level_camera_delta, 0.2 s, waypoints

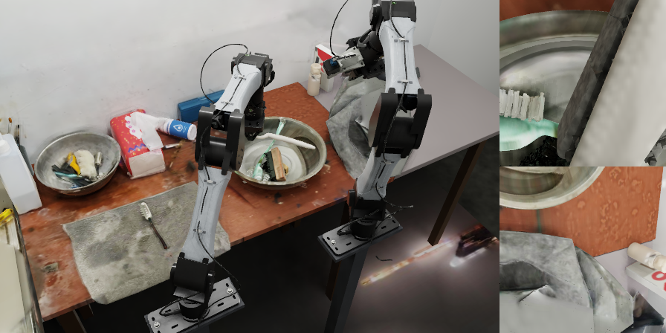R 255 698 1019, -27 87 41, -37 -48 79, 21. L 5 889 1000, -1 99 10, 10 -10 99, 10. Camera 1007, 0 71 70, 100 0 0

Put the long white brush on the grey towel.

R500500500500500500501 L500483498503500497496
